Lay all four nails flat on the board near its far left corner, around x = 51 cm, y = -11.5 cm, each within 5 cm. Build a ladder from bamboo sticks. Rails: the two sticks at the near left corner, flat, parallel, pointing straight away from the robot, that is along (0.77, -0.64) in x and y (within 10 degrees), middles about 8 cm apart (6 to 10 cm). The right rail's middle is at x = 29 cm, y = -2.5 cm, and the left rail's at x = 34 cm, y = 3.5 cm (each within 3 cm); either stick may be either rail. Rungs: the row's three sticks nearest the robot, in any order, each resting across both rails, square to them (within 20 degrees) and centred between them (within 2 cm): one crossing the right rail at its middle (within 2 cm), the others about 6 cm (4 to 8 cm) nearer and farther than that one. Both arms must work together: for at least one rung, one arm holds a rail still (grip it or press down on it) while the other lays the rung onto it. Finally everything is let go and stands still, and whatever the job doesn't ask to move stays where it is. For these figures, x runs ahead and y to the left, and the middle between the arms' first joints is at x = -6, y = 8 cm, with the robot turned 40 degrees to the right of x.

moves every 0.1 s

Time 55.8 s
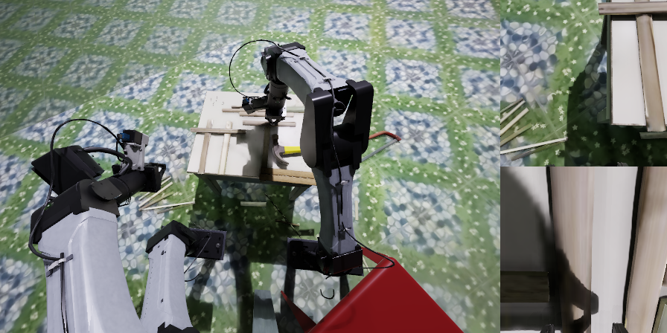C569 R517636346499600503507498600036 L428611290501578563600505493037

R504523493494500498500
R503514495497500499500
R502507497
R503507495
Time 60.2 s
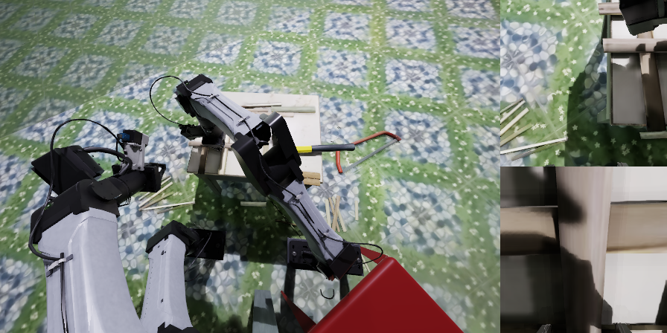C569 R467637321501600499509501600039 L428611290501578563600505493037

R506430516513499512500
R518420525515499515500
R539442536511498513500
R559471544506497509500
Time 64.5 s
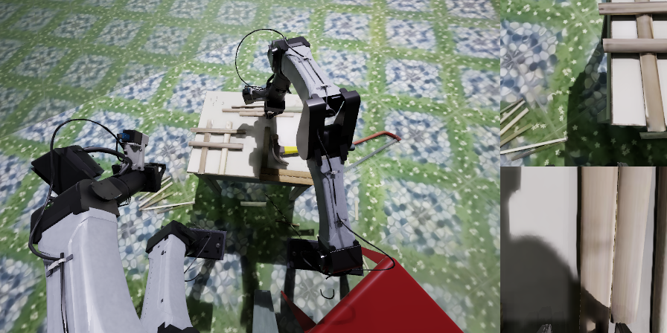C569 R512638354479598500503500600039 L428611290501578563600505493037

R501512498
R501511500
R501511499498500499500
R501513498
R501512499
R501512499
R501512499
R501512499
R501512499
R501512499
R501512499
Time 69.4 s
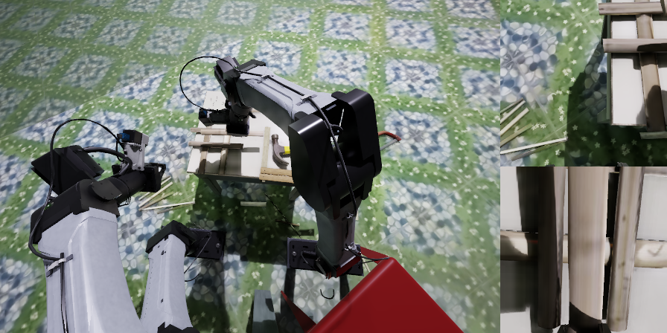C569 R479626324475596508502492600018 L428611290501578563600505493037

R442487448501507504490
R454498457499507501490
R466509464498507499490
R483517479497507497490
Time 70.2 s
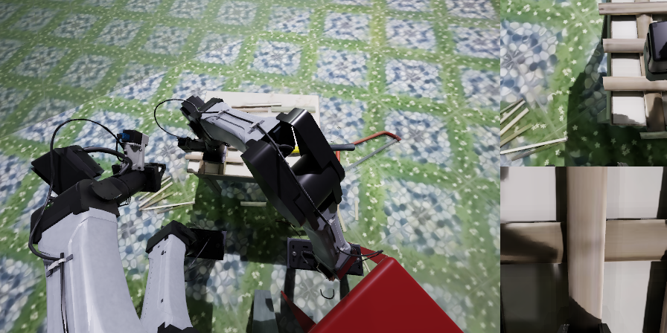C569 R464638307480598500508501600018 L428611290501578563600505493037

R498501498
R498501498
R498501498
R498501498
R498501497
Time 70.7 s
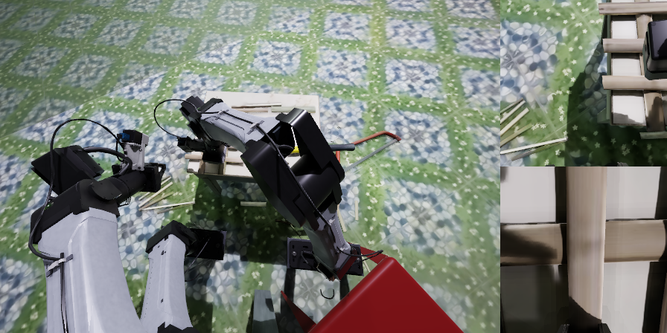C569 R464638307480598501509501600018 L428611290501578563600505493037

R498501497
R499501497
R499501497500499499517
R499501497500499499517
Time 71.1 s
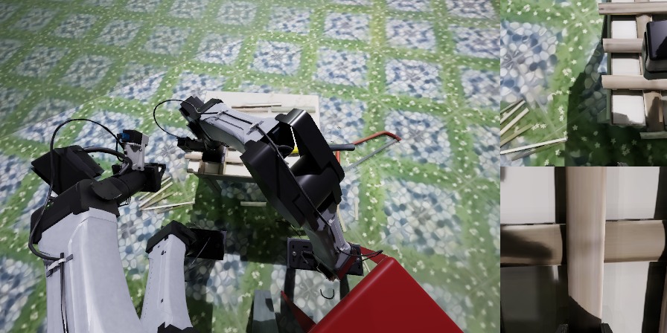C569 R463638307481598501509500600027 L428611290501578563600505493037

R498499497501499500514
R499495499
R497465505506500506500
R494436509511500512500
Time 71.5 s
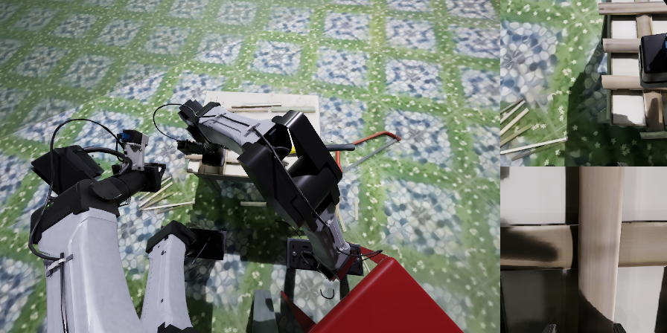C569 R463638306482598501508500600034 L428611290501578563600505493037

R505414507515504514500
R516399506517509516500
R543421500512518510500
R565450496506525503500
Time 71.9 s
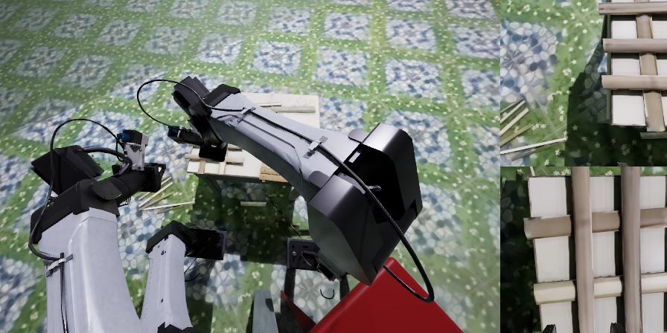C569 R470615304471594516517489598034 L428611290501578563600505493037

R582474494501531498500
R587482492500533497500
R587480490502534498500
R586478490504534498500
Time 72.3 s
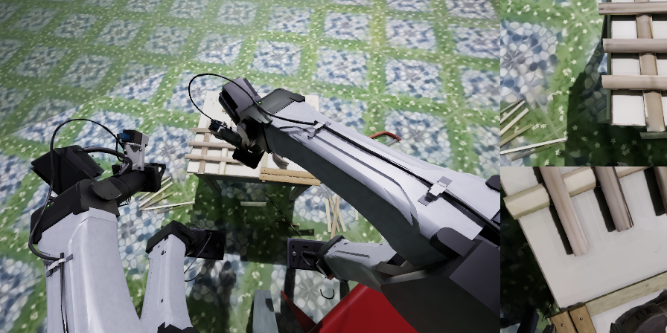C569 R494613300481596520543490589034 L428611290501578563600505493037

R586479490505534498500
R586482489505533498500
R584483488506532498500
R582484487507530498500
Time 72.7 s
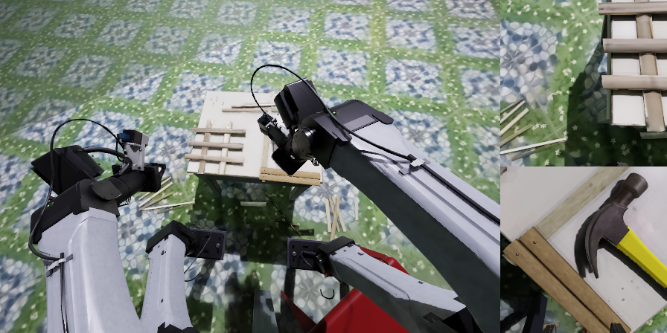C569 R521610296493596527572486568034 L428611290501578563600505493037

R566486489507524498500
R551488491506519498500
R528490494504510499500
R516492496502505500500
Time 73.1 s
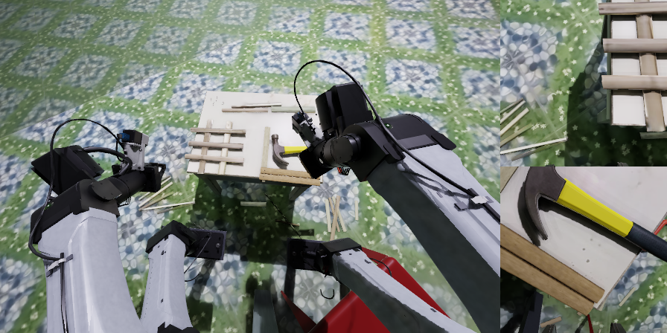C569 R539608293502595532585482549034 L428611290501578563600505493037

R508492497502502500500
R506492497
R505492497
R505492497
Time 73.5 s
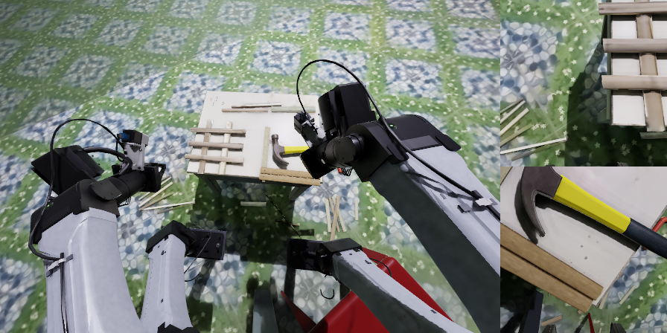C569 R540607293502595532586482548034 L428611290501578563600505493037

R504493499
R502496500
R501497500
R500498500
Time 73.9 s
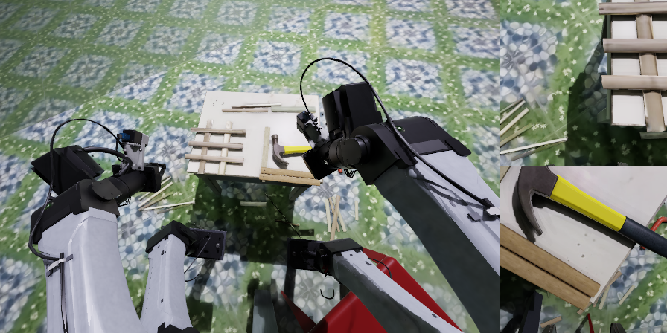C569 R541606292503594533586481547034 L428611290501578563600505493037

hold
R500498501
hold
hold
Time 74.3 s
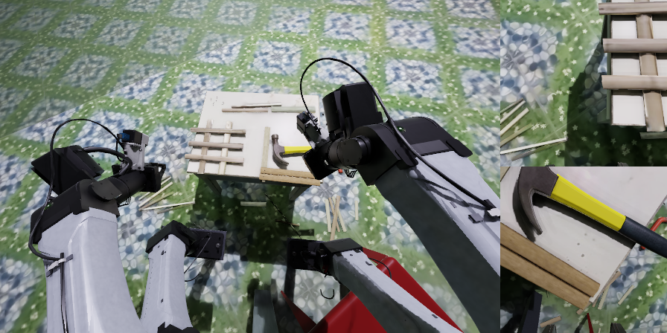C569 R541606292503594533586481548034 L428611290501578563600505493037

hold
hold
hold
hold
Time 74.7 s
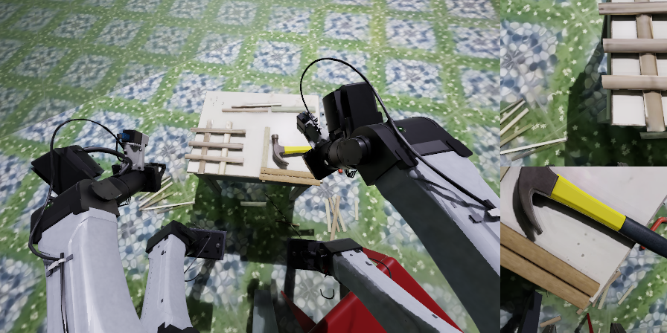C569 R541606292503594533586481548034 L428611290501578563600505493037

hold
hold
hold
hold
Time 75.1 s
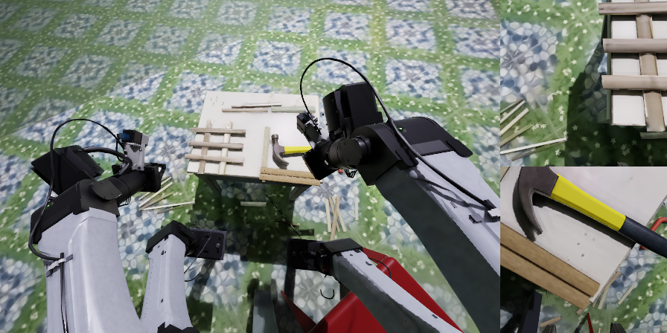C569 R541606292503594533586481548034 L428611290501578563600505493037

hold
hold
hold
hold
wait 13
done
